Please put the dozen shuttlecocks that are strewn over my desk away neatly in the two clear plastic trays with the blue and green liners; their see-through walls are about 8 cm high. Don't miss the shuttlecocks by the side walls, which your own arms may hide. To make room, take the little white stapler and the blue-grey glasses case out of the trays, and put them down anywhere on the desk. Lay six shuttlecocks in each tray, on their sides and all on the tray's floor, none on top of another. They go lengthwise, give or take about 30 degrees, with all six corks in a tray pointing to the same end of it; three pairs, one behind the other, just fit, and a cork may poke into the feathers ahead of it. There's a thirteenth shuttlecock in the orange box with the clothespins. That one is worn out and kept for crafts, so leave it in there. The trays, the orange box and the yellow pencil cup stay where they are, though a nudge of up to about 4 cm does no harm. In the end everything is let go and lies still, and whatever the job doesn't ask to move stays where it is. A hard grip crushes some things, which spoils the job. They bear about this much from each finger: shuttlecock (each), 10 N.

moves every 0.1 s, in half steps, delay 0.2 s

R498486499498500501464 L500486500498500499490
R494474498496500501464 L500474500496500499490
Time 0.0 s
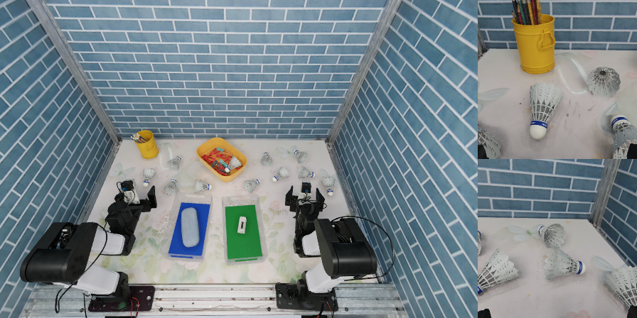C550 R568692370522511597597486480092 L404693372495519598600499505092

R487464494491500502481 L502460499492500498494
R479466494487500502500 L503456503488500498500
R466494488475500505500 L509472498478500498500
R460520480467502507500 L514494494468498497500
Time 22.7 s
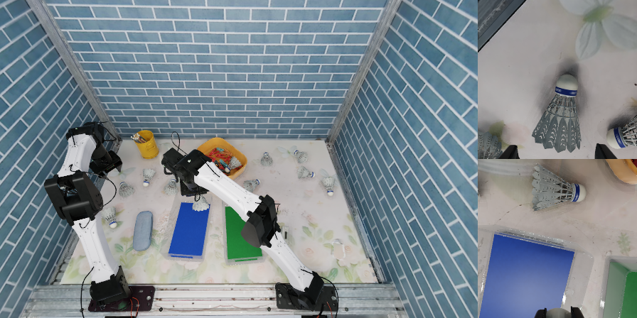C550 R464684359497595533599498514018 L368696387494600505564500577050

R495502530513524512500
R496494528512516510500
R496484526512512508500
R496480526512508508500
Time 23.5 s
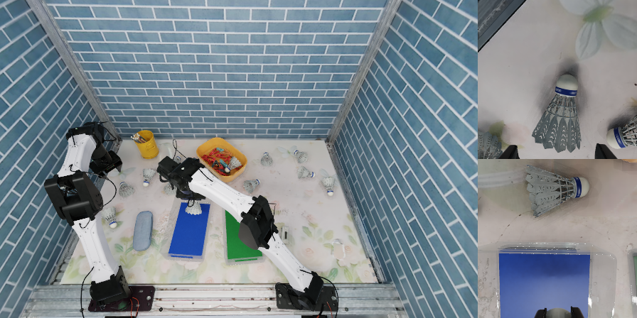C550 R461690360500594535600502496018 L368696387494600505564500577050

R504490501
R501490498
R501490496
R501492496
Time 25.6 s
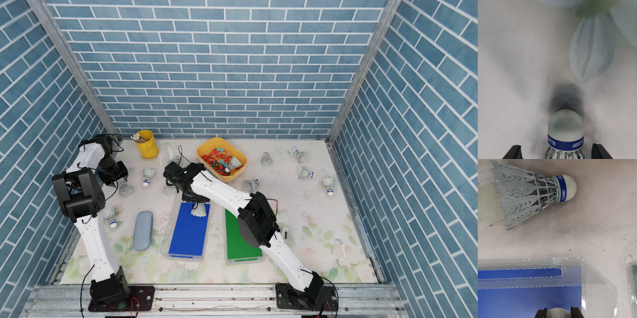C550 R464701363505594534600497493018 L369716388497600501576502564045

R498564501492498493500 L493506515508504502495
R500556500492498493500 L494498513506502502495
R502552499492498493500 L493496508506502502495
R503550497492498493500 L496496507504502501495
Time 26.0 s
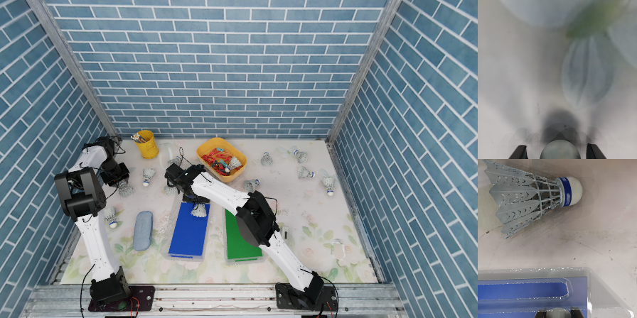C550 R464705364505594535600497493018 L368720390496600504578501563038

R503552497492498493500 L496494505504502501495
R504546495492498493500 L496494505502500501495
R504534495493498496500 L497494503502500501495
R501514496496498499521 L497494503502500501495
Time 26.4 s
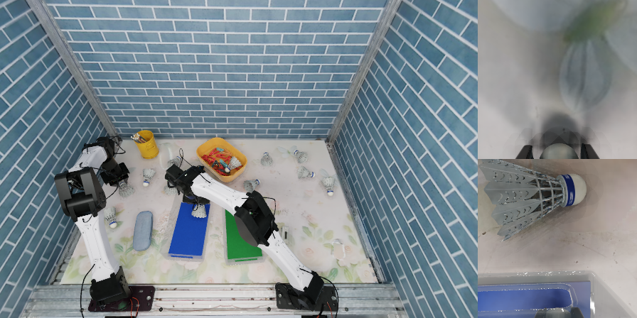C550 R464708364506594533600496493018 L368720391496600504578501563031

R499500498498500499521 L497494503502500501495
R499484498500500500511 L497494503502500501495
R498472499 L497494503502500501495
R498450499 L497494503502500501495
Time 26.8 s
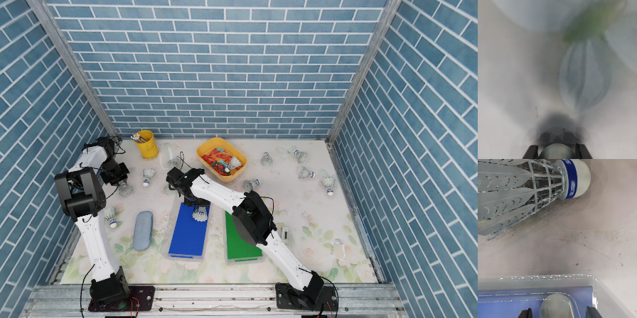C550 R464712364507595531600494494038 L368720391496600504578501562024

R499432498 L499494504
R504414495501500502540 L499482504
R511402491501502502540 L501470504
R534396500503502503528 L501446502
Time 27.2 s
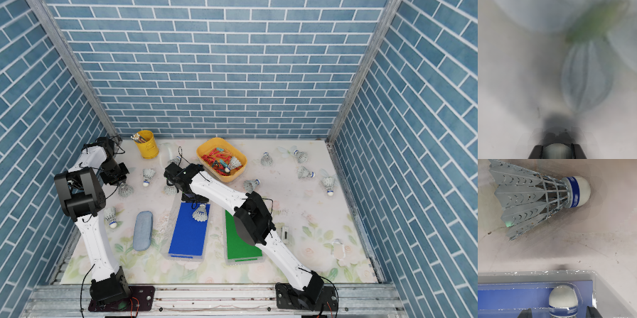C550 R463704365505594533600497494047 L367720391496600505578500562018

R552388514507504506508 L504428495
R594422541500506500500 L505400489
R618430565496506499500 L507380483
R633440578499506502500 L508370480496506499500
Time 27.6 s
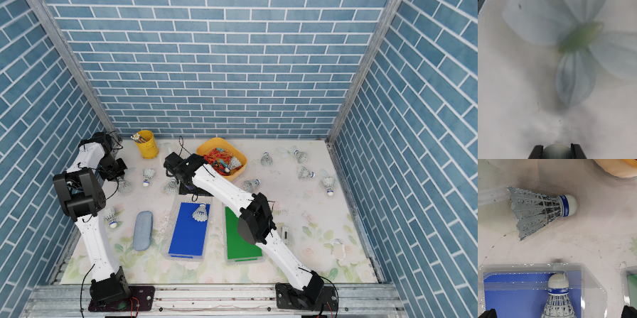C550 R466693367503594534600499493085 L367713393495600508578499562018

R633450579501504502500 L513376470494510500500
R622458572504500507500 L543394454492520500500
R606456580511498514500 L572416440488526498500
R603458583514498515500 L598458431484528497500
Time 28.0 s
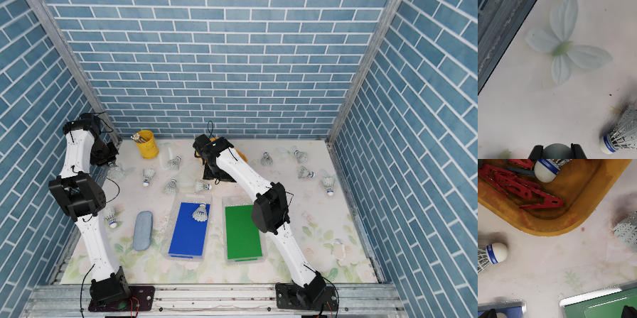C550 R489691381509595528599495485085 L366688396492598517580496560018

R601458589514498515500 L611462442490528499500
R601456589516496515500 L629470445501532502500
R601454589514496515500 L633478454509532505500
R600458593519496514500 L641490455515536507500
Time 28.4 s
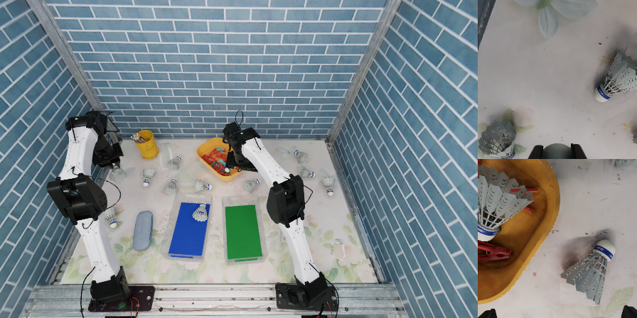C550 R510691394506596528598499481085 L379683386495599509587500549018

R599468594519496512500 L642492465520536508500
R586510576510496507500 L641494469522536509500
R567536568507494506500 L636496470522534511500
R531548543501494504500 L633496469522530511500
